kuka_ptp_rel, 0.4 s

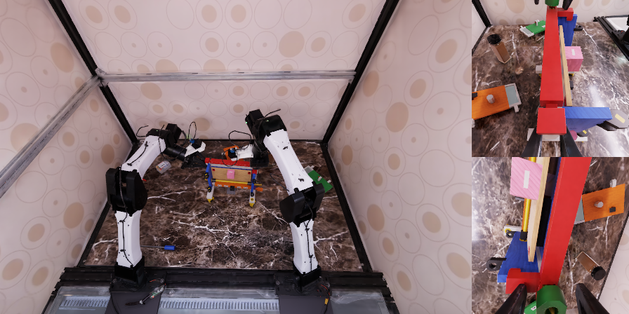R joints 23 122 139 -94 -1 -72, 396 -133 240, 21 11 -97, 97 8 22, 49. L joints -11 127 118 -73 60 81, 419 82 197, -8 -86 -50, -100 10 0, 20. Camera -121 -72 885, 64 2 -77, 2 -100 -1

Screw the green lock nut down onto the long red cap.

R: PTP_REL {A1 -0.02, A2 -0.70, A3 -1.24, A4 0.91, A5 -0.04, A6 -25.95}
R: GRIP(50.1)
L: GRIP(0.0)
